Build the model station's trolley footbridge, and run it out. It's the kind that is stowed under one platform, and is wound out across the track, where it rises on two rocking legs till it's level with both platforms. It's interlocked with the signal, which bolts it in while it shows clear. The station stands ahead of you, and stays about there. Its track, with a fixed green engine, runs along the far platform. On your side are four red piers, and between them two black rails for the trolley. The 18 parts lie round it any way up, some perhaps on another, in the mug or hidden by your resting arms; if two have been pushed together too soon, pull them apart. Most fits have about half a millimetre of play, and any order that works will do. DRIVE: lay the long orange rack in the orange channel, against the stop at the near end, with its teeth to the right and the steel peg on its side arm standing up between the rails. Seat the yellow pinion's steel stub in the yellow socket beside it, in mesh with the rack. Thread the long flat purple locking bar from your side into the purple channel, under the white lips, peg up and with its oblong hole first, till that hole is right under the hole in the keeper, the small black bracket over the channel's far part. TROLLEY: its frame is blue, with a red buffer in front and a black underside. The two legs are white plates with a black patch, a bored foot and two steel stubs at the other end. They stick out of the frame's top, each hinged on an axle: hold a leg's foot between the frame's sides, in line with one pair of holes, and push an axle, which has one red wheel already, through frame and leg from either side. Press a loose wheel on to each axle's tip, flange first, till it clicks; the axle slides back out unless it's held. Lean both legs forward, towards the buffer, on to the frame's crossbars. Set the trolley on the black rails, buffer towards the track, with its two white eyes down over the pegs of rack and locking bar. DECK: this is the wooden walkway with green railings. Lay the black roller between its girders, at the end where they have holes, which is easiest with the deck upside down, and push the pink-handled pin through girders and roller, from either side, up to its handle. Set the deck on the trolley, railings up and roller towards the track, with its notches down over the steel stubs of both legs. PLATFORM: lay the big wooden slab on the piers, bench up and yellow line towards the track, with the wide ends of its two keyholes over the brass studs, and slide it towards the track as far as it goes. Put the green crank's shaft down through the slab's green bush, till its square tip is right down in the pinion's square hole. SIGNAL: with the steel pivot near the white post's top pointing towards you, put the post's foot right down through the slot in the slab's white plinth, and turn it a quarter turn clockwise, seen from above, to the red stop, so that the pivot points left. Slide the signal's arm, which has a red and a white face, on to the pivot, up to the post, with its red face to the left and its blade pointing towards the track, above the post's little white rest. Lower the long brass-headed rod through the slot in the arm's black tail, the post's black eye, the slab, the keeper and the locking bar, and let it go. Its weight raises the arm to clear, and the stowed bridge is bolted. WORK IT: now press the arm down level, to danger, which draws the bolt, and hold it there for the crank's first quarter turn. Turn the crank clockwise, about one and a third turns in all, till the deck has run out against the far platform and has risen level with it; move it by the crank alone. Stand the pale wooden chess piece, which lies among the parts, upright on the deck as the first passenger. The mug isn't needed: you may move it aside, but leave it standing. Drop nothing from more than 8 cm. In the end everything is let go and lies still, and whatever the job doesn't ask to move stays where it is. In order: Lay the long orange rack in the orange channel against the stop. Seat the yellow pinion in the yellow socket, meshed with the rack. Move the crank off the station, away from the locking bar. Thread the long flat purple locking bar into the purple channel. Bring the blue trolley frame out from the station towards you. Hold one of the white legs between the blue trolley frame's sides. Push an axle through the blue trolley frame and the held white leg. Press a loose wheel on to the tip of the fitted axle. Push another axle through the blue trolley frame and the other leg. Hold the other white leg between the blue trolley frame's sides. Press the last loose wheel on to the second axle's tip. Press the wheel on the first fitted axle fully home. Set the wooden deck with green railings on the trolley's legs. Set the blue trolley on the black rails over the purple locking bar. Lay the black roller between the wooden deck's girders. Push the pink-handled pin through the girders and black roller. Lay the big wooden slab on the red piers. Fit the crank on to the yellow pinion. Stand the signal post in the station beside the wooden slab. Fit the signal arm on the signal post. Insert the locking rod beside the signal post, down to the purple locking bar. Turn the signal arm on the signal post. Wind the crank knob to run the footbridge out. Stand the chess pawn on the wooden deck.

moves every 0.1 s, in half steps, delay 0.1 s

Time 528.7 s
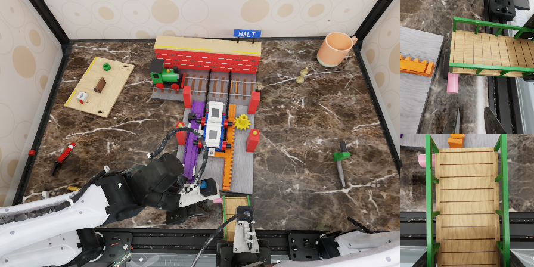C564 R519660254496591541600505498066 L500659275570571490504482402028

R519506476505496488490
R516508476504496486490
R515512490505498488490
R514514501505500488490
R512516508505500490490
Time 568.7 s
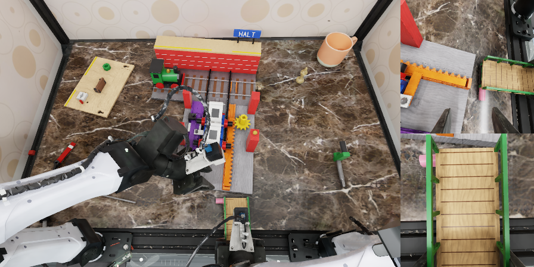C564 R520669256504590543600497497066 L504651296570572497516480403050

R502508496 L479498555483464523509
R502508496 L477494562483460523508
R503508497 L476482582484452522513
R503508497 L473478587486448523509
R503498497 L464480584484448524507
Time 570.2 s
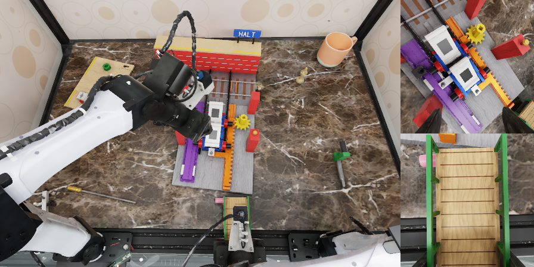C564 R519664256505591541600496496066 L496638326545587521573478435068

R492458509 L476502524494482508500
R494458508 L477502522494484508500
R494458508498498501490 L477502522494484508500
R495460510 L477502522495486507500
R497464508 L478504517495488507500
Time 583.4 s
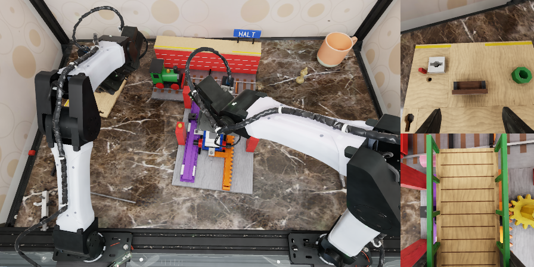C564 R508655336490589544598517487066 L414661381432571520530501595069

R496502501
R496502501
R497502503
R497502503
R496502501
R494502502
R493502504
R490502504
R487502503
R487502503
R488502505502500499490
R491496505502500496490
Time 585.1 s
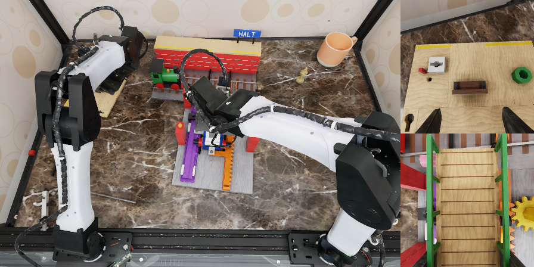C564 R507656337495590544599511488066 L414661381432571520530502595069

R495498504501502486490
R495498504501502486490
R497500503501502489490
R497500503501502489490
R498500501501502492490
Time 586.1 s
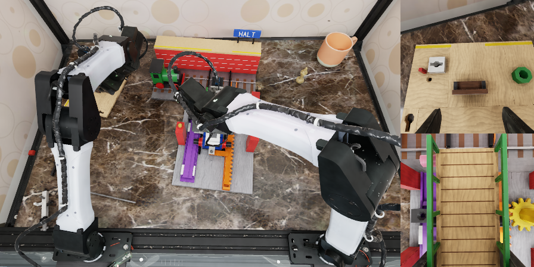C564 R507657337504590544599502488066 L414661381432571520530502595069

R501510502
R501512502
R501512502
R501512502
R501512502
R501512502
R502512499
R502510499
R499510498
R500510497
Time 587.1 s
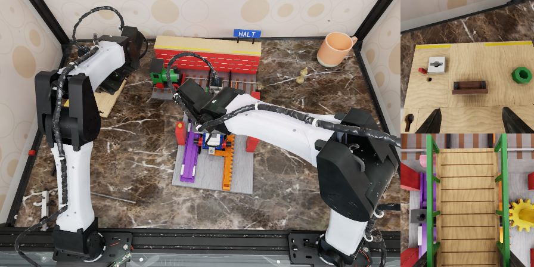C564 R507657337505589545599500488066 L414661381432571520530502595069

R500510497
R499514493
R499516487496500498490
R501516489
R503520485493500498490
R503522479492500497490
R503522479492500497490
R503526473489500496490
R504528468488498495490
R504528468488498495490
R503532463485498495490
R503534458482498494490
R504534459482496494490
R505538454479496494490
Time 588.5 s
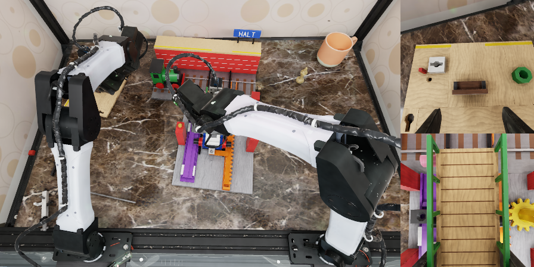C564 R507657337506589546599500488066 L414661381432571520530502595069

R505540448478496493490
R505540448478496493490
R506540449478496493490
R506540449478496493490
R506540449478496493490
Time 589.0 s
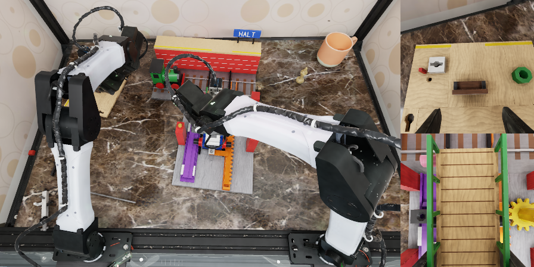C564 R507657337506588546599500487066 L414661381432571520530502595069

R506540449478496493490
R505540451478496493490
R505540451478496493490
R505540451476496494490
R506540449476496494490
R505540451476496494490
R505540451476494494490
R505540451476494494490
R506540449476496494490
R504532462482496494490 L496504501
R503522473487498498490 L493508501
R501516483492498499490 L484516503503498500500
R499508493494500500490 L475520508
R498506494496500501490 L468524512506496500500
R497504497498500501490 L463524516506496500500
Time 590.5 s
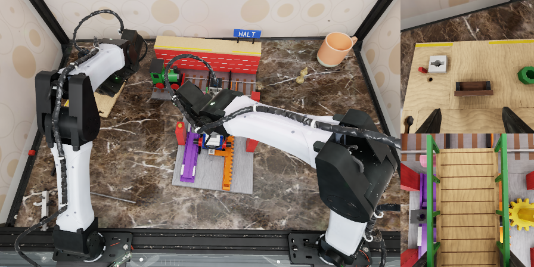C564 R507657337506588546599500487066 L412664380432571519529502596069

R497504497498500501514 L465528517
R497504497498500501514 L466536516
R497504497498500501513 L475538514
R500502494 L481536511
R502492487 L488528510
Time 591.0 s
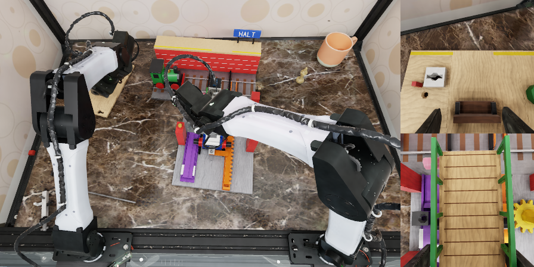C564 R506658338506588547599501487079 L406667381431570519527500596069

R503484485 L492520509
R500464476 L495516507
R501444467 L494518505
R501422470 L494518502
R503402479 L494518502
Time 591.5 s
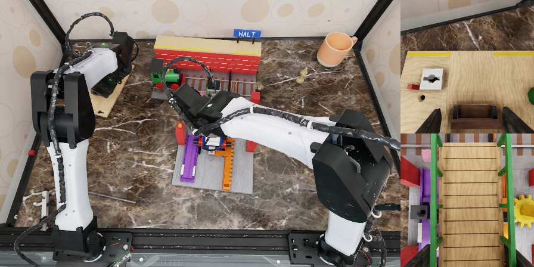C564 R505657335507589545599498489079 L406668382431570520528500596069

R529402496496502498491 L494518502
R553412507492502494491 L494516502
R577434513484502488487 L494516502
R597452517480500483492 L495516504
R601460513476498481495 L495516504
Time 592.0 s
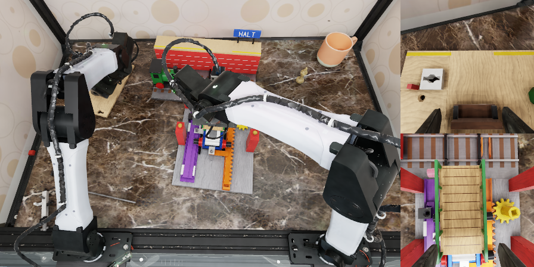C564 R513646339512590541599494485063 L406668382431570520528500596069

R597472505474494483492 L495516504
R595478500471492485492 L495516504
R594486495470492484500 L495516504
R594492492467492486492 L494514502
R593496491468492488492 L495508504
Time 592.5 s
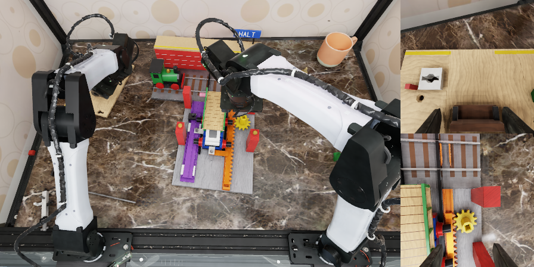C564 R531644343520594529598483486052 L406670382431570519528501596069

R590506488465492490495 L497502503
R591512482464492492491
R589512478462492493492
R588510476462492496500
R587508469461492497500
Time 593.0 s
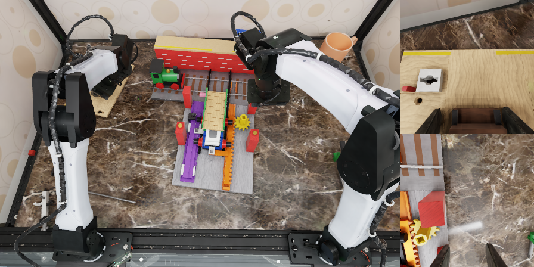C564 R550647345525596512596476489040 L405670382431570519528501596069

R587508466460492500500
R586504462460492503500
R584502456461492507500
R583502452458492510500
R579502447460492511500
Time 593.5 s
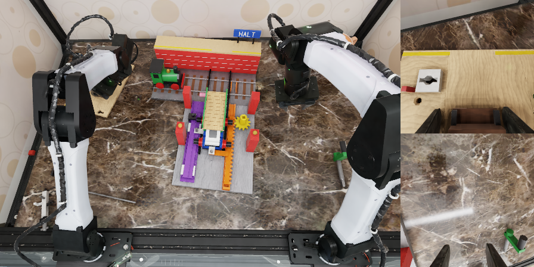C564 R569649342525597494597475493040 L405670382431570519528501596069

R576504442458494515500
R573502437458494518500
R570502434457494521500
R565510428460494524500
R556514427463496527500
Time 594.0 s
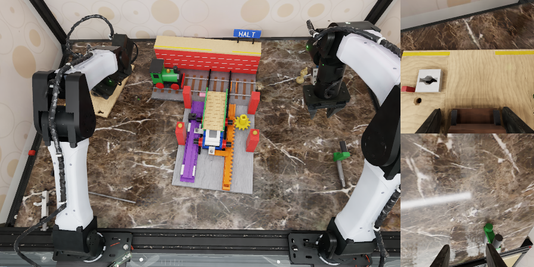C564 R587653336517595475598482496040 L405670382431570519528501596069

R548516427464496529500
R530512437468496525500
R517512443471494522500
R508510445476496521500
R505508445477496520500
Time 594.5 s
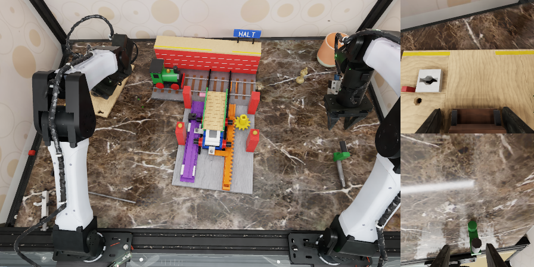C564 R597657329508593464599490497040 L405670382431570519528501596069

R502506451479498518500
R505504456482500516500
R500502460483500514500
R497500463485498513500
R494500466488498513500
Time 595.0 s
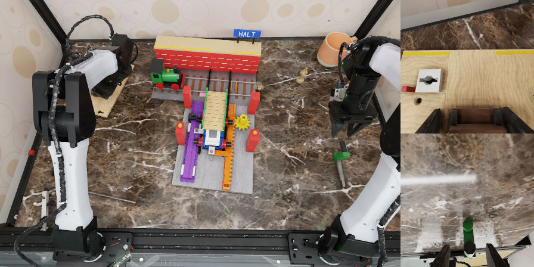C564 R600660325504591459600495497040 L405670382431570519528501596069

R492504467488500513500
R491504468489500512500
R491500474491500511500
R490496477489500509500
R489492478489500509500
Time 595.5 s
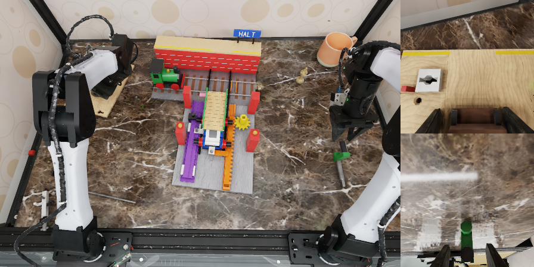C564 R600662323502591458600497498040 L405670382431570519528501596069

R489490478489500509500
R489490478491502508500
R489488478491502508500
R489490478491502508500
R489488478491502508500
R489490478491502508500
R489490478491502508500
R489488478491502508500
R489488478489502509500
R489488478489502509500
R489488478489502509500
R489488478491502508500
R489488478491502508500
R489488478491500508500
R490488477491500508500
R490488477490500506500
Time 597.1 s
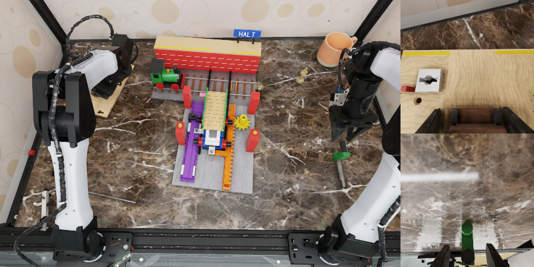C564 R600662323501591458600498498040 L405670382431570519528501596069

R490488477490500506500
R490488477490500506500
R490488477490500506500
R490488477490500506500
R490488477490500506500
R493488480491500505500
R495492485495500504500
R498494491
R498496494
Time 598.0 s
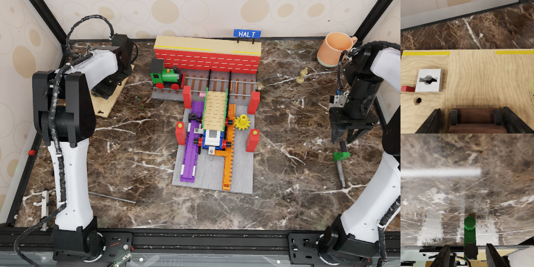C564 R599661321499589455600500498040 L405670382431570519528501596069

R499496496
R497494497
R497494497
R497494497
R500500494 L500498503501500502460
R501506492 L501498504501500502460
R502516487 L501500504500500500460
R504526489506502498500 L501498504500500500460
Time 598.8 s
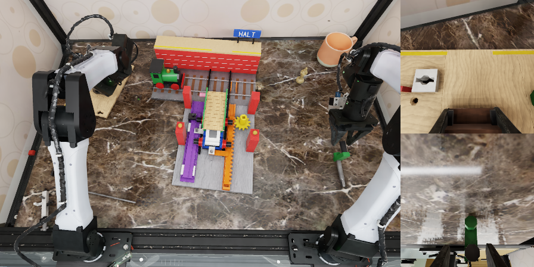C564 R599662319498588452600501498040 L406670383432570520528500596048

R506532492510502496500 L501498504500500500460
R507530499512500495500 L500498503501500502460
R508518509516500494500
R509512513516500494500
R508508512515500495500
